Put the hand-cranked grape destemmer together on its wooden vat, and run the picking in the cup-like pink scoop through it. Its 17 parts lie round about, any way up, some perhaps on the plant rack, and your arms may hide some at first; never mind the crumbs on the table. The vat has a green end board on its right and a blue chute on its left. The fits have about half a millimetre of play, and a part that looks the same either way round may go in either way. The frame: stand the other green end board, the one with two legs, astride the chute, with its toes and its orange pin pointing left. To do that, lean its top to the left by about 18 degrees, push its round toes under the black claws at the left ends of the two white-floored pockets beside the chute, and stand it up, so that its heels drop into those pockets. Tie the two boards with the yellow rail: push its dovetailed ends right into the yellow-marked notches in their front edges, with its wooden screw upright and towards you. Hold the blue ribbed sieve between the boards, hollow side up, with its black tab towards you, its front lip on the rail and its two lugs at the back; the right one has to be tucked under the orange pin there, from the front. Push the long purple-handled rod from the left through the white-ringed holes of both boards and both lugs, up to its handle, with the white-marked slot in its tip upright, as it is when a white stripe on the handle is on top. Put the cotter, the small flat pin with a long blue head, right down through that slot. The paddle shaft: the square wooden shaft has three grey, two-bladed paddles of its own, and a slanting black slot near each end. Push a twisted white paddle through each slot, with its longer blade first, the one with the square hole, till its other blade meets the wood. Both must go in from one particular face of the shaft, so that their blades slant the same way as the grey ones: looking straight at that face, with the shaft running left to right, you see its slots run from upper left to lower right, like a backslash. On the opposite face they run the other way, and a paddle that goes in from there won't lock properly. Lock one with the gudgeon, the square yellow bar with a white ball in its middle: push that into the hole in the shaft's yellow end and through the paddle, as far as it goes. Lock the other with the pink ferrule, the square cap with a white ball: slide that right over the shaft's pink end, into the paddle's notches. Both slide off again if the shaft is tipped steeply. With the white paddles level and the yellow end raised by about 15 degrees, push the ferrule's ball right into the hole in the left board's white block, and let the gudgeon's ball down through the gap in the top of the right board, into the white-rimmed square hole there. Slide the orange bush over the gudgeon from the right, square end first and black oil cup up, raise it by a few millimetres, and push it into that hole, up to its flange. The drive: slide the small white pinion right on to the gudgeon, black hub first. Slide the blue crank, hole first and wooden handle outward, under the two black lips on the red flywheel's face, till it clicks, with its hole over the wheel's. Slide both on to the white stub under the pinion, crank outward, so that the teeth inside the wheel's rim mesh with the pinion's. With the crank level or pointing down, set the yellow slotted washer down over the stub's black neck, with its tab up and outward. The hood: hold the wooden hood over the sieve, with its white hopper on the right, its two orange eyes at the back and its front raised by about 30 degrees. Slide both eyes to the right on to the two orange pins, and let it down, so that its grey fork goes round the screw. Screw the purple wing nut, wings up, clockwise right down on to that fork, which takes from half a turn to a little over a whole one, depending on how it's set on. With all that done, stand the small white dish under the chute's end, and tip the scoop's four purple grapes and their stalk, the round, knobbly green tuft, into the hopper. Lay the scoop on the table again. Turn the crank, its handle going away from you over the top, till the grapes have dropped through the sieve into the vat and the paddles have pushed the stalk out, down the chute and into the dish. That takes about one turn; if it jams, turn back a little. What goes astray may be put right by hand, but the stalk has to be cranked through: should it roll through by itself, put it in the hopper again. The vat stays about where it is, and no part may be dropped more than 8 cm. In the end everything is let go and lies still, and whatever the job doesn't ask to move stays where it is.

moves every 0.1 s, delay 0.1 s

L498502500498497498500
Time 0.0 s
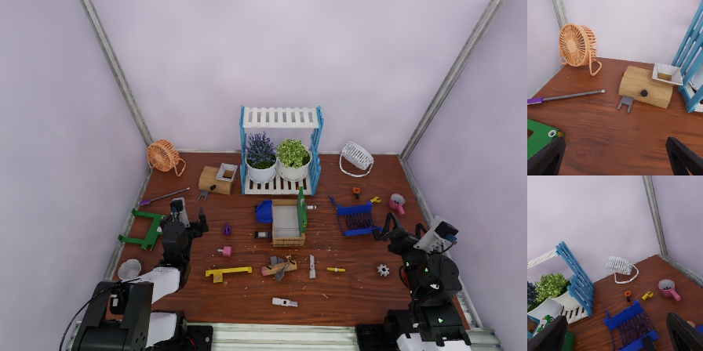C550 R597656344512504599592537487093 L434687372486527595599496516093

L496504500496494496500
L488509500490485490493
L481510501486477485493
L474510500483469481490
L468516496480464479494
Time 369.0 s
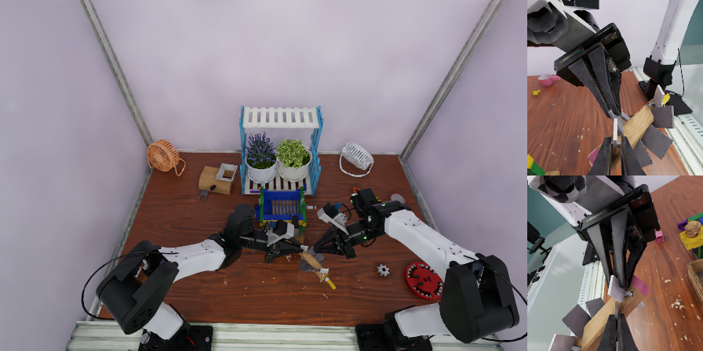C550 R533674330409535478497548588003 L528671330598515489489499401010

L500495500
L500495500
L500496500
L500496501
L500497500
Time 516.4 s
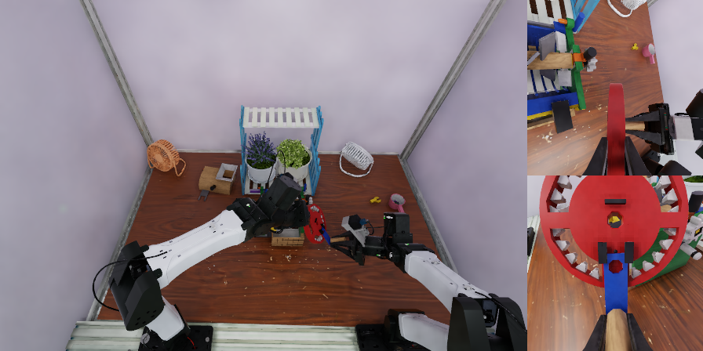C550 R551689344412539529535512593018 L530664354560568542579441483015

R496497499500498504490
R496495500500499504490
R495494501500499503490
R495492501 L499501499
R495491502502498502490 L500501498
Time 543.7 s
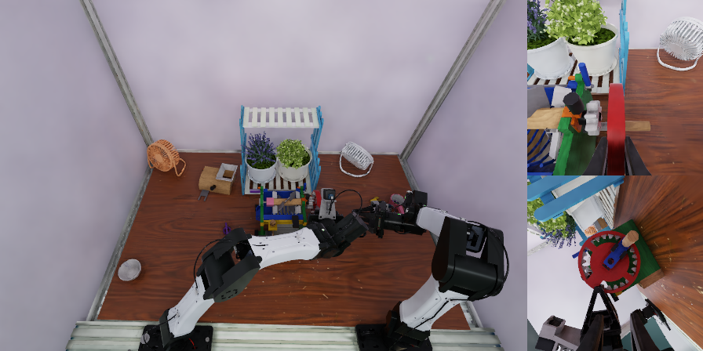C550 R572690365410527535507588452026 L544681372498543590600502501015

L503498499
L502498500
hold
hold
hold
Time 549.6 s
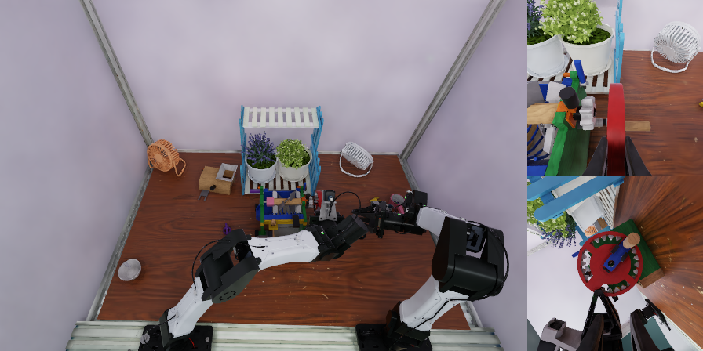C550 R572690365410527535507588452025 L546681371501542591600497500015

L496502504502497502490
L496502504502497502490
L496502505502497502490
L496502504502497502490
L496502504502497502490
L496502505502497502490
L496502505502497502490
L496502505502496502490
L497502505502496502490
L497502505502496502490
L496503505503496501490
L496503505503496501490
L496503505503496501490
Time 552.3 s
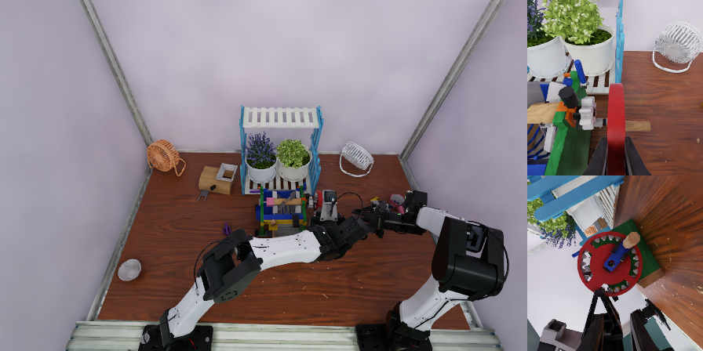C550 R572690365410527535507588452025 L546681371500541591600499501015

L502502503
L502502503
L502502503
L503502503
L504502503
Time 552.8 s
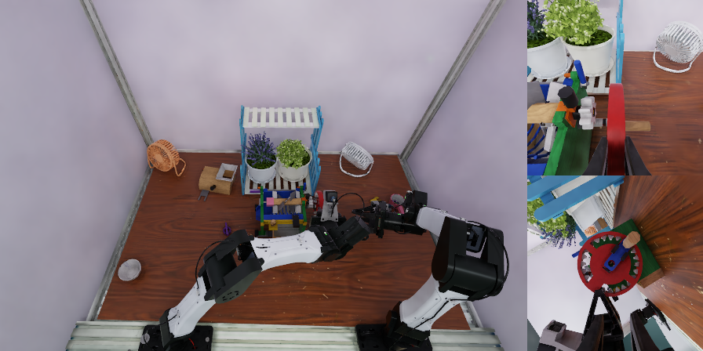C550 R572690365410527535507588452025 L546681371499541591600500501015

L504501503
L504501504
L505501503
L505501503
L505501503
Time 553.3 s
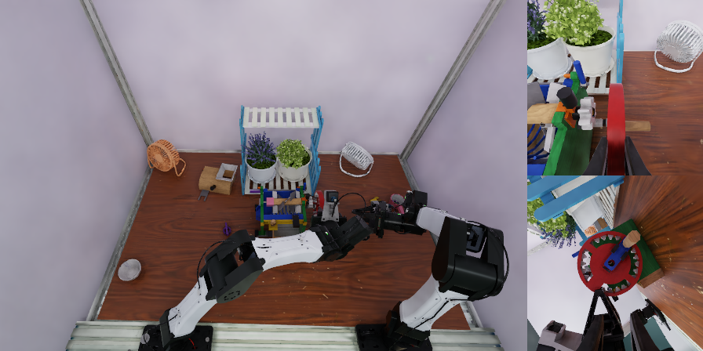C550 R572690365410527535507588452025 L546681371498540591600502502015

L503501505
L501501506500499497490
L501501506
L501501506
L501501506
L501501506
L501501506
L501501506
L501501505
L501500505
L501500503
L503500501
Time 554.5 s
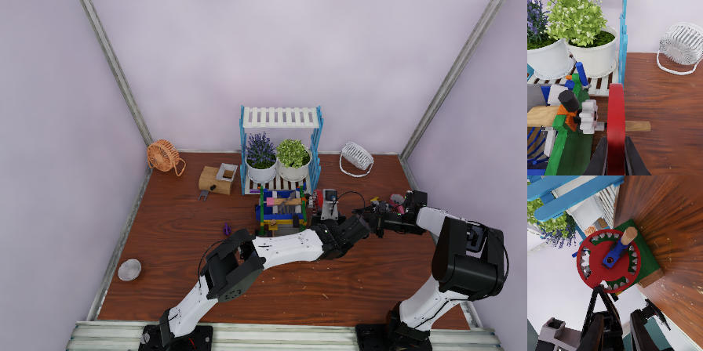C550 R572690365410527535507588452025 L545682372495540592600502504015

L507499498500502497490
L508499498500502497490
L508499499500502497490
L508499499500502497490
L508499499500502497490
L507499499500502497490
L507499499500502497490
L507499499500502497490
L507499499500502497490
L506499499500502497490
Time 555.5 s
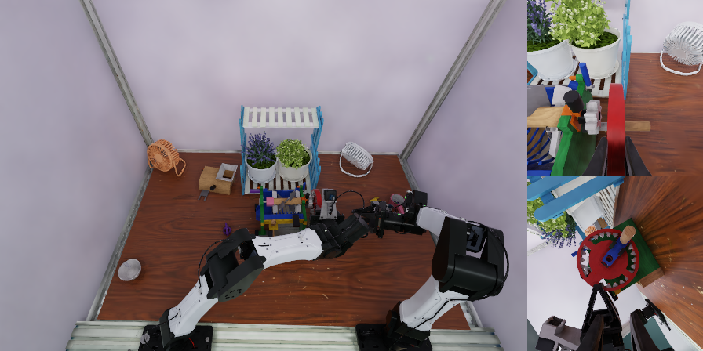C550 R572690365410527535507588452025 L544682373494540592600503505015

L505499498
L504499498
L504499498
L501500498
L499502497
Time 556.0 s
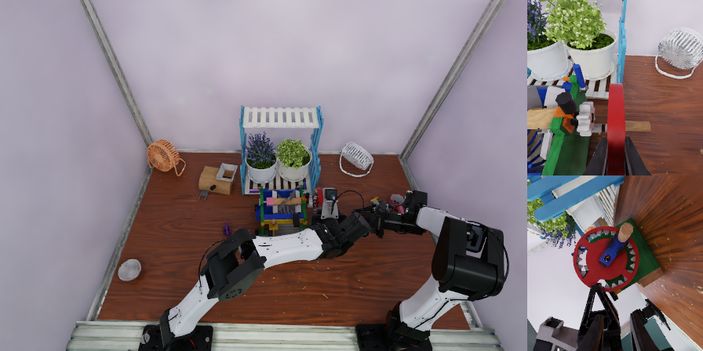C550 R572690365410527535507588452025 L546681373497539592600498504015

L498503497498501503490
L497503497498501503490
L497503497498500503490
L497502497
L498501498
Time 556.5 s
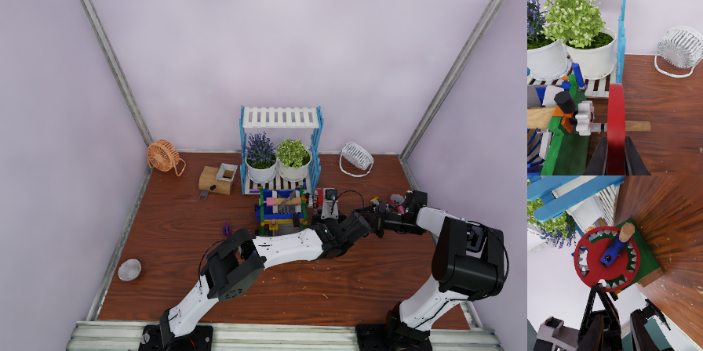C550 R572690365410527535507588452025 L546682373497539592600499504015

hold
hold
hold
hold
hold
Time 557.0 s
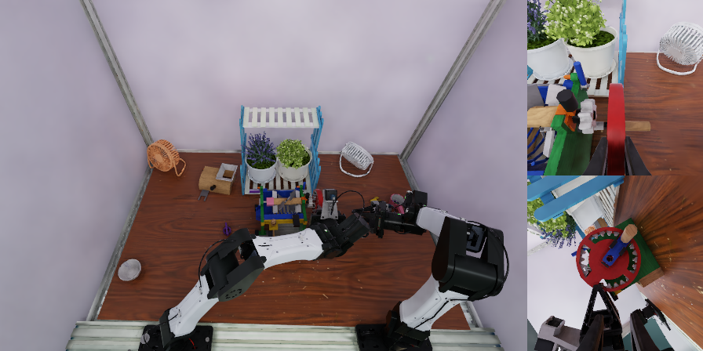C550 R572690365410527535507588452025 L546682373496540592600501504015

L499499500
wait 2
L498499500
L498499500
L498499500
L498499500
L497499500
L497499500
L497499500
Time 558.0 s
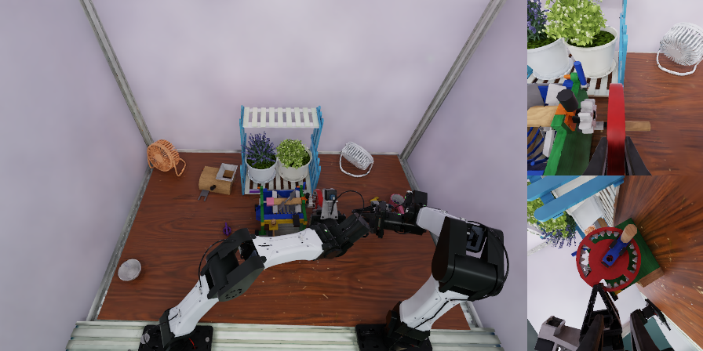C550 R572690365410527535507588452025 L546682373496540592600500504015

L496499500
L496499500
L496499500
L496499500
L497500500
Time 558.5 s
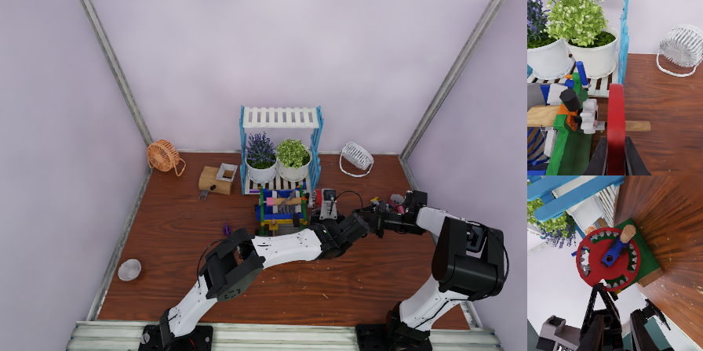C550 R572690365410527535507588452025 L545682373497540592600499504015

L497500500
hold
hold
hold
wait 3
L500500499
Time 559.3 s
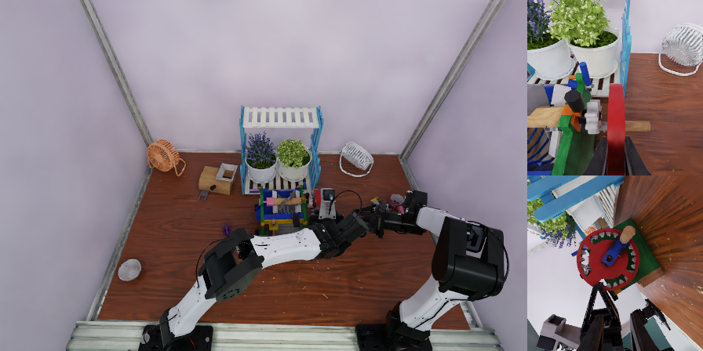C550 R572690365410527535507588452025 L544682373496540592600501504015

hold
L499500500
hold
L499500500
L499500500
L499499500
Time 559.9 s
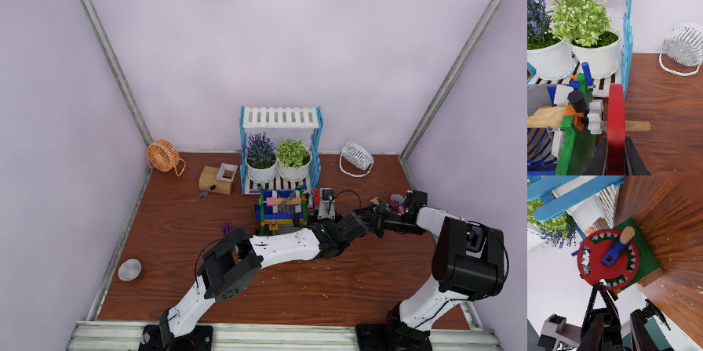C550 R572690365410527535507588452025 L544682373496540592600501504015

hold
L500499500
L499499500
hold
L499499500
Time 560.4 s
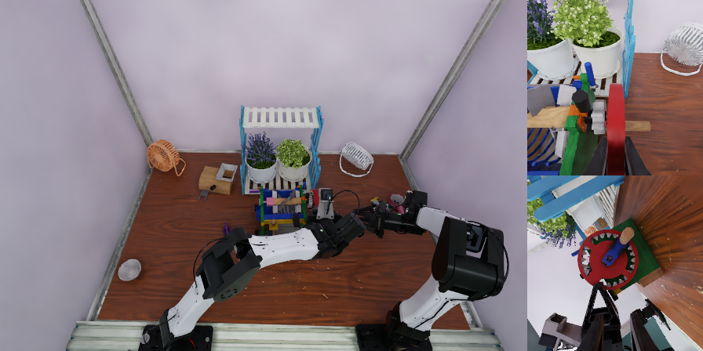C550 R572690365410527535507588452025 L543682373496540591600501504015

hold
L500499500
hold
L500499500
hold
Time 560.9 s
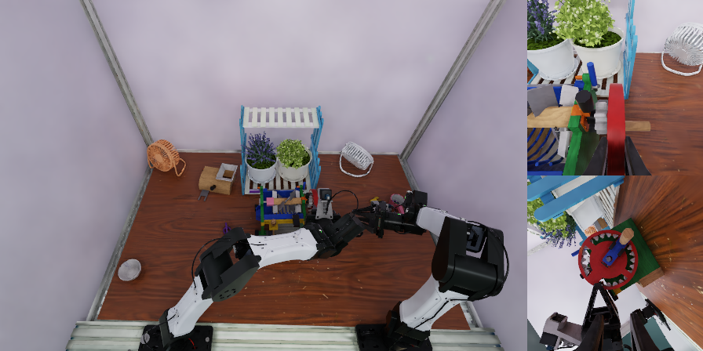C550 R572690365410527535507588452025 L542682373496540591600501504015

hold
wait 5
L500499500
L499499500
hold
L498499500
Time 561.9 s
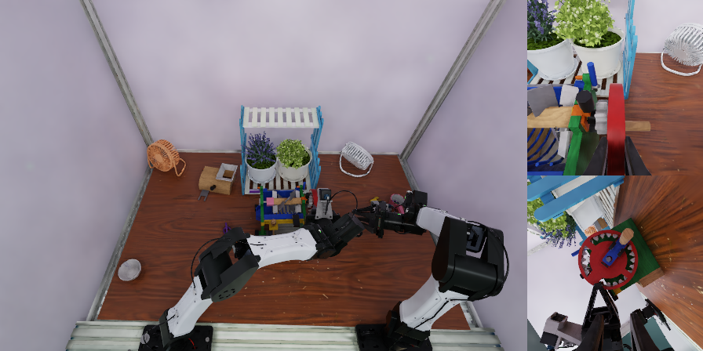C550 R572690365410527535507588452025 L542682373496540591600500504015

L498499500
L498499500
L497499500
L497499501
L496499501
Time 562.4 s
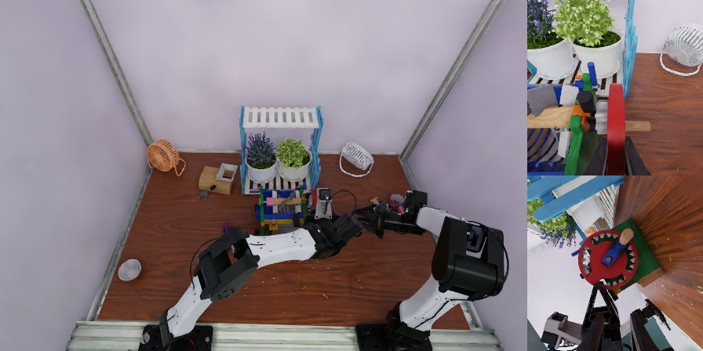C550 R572690365410527535507588452025 L542682373497540591600499503015

L496499501
L495499501
L495499501
L495499501
L494499501
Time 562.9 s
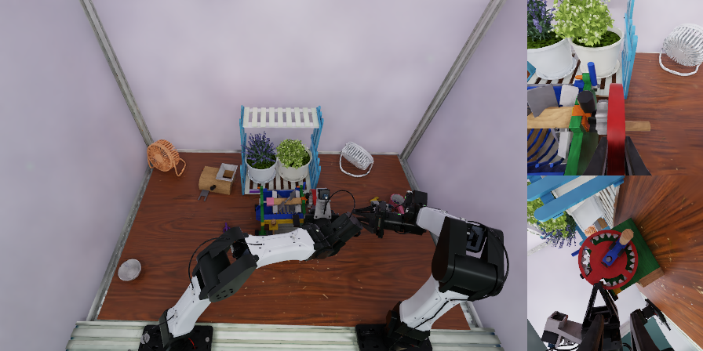C550 R572690365410527535507588452025 L541682373498541591600499503015

L494499501
L494499501
L494499501
L494499501
L494499501
L495500501
L495499501
L495500501
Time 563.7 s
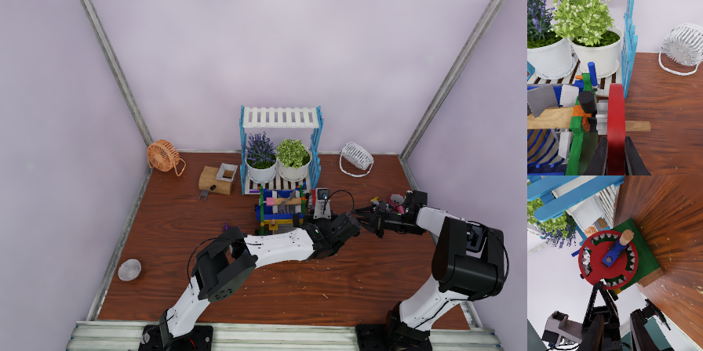C550 R572690365410527535507588452025 L541682373499541591600498502015

L495500501
L496500501
L498499501
L504499502
L504499502
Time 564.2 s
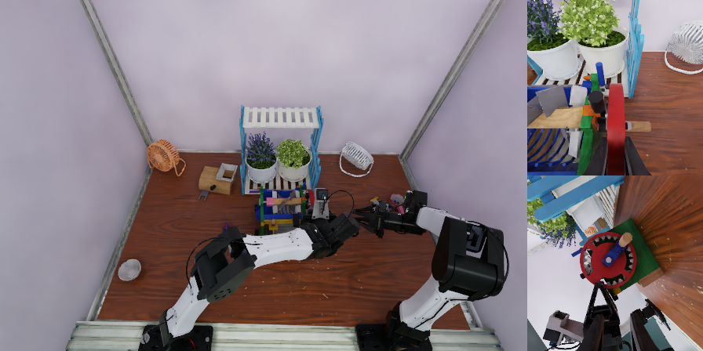C550 R572690365410527535507588452025 L539682373496541591600502504015

L504499502
L504499502
L504499502
L504499502
L504499502
L504499501
L504499502
L504499501
L504499501
L504499501
L504499501
L503499501
L503499501
L503499501
L503499501
L503499501
L503499501
L502499501
L502499501
hold
L500499500
hold
L499500499
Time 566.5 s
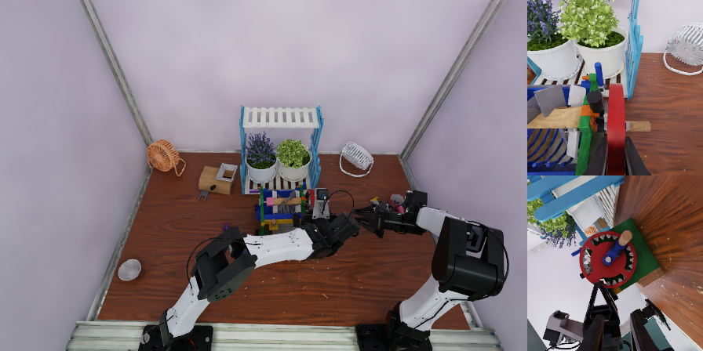C550 R572690365410527535507588452025 L539682373496540591600501504015

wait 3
L498500499
L498500499
L498500499
L498500499
L498500499
L497500499
L497500498
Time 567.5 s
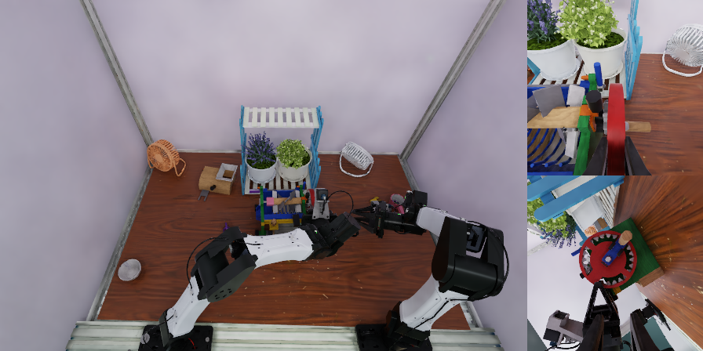C550 R572690365410527535507588452025 L540682373497540592600500504015

L497500498
L497500498
L497500498
L497500499
L498500499
L498500499
L498500499
L498500499
L498500499
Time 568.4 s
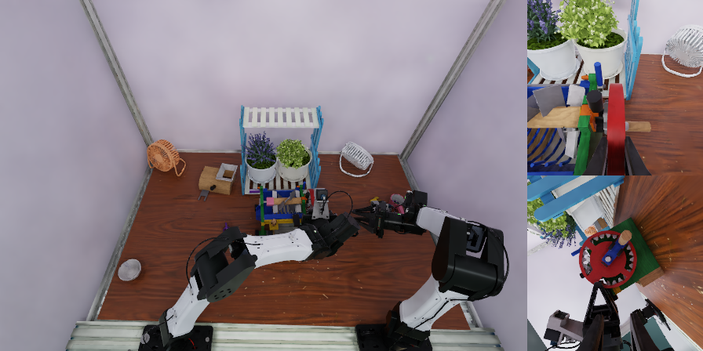C550 R572690365410527535507588452025 L540682373497540592600499504015

L498500499
L498501499
L498500499
L499501499
hold
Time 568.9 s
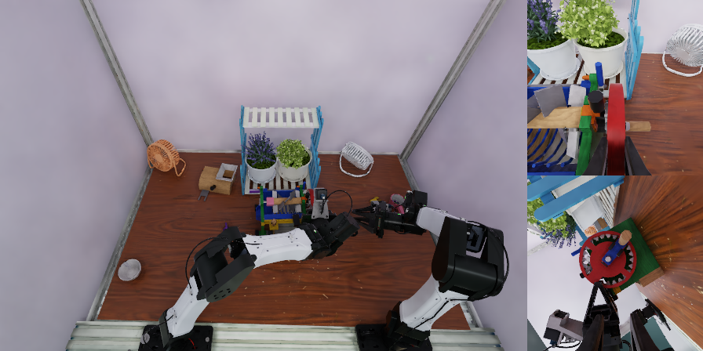C550 R572690365410527535507588452025 L539682373497540591600499504015

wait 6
L499501499
L498501499
L498500499
L497500499
L497500499
L497500499
L496500499
L496501500
L496501500
L497501501
L497501501
L497501501
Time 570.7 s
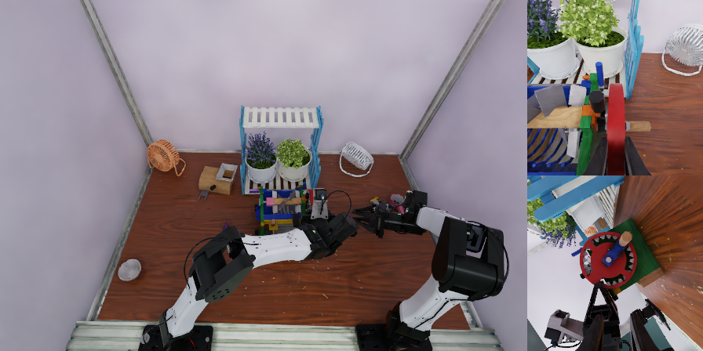C550 R572690365410527535507588452025 L539682373498541591600499503015

L497500501
L497501501
L497501501
L497500501
L497500501
L497500501
L497501501
L497500500
L497500501
L497501501
L499500499
L500500498
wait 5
L500500499500499503490
L500501499500499503490
L500500499500499503490
L501500499500499503490
L501500499501499503490
L501500499501498503490
L501501500501498503490
hold
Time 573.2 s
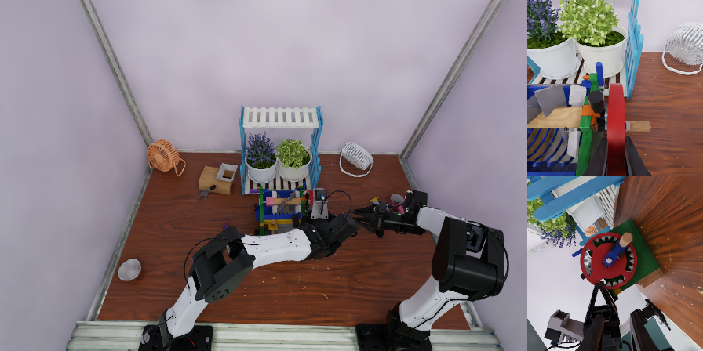C550 R572690365410527535507588452025 L539682372497541591600500503015

L501501502
L502500503502498500490
L502500503502497500490
L503500503502498499490
L503500503
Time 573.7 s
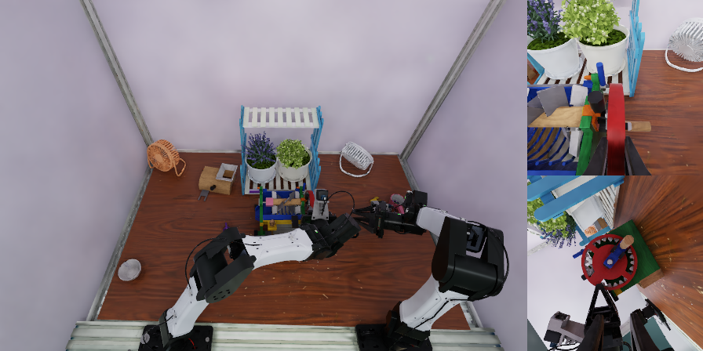C550 R572690365410527535507588452025 L539682372495541591600503504015

L503500503
L503500503
L502500503
L502500503
L502500503
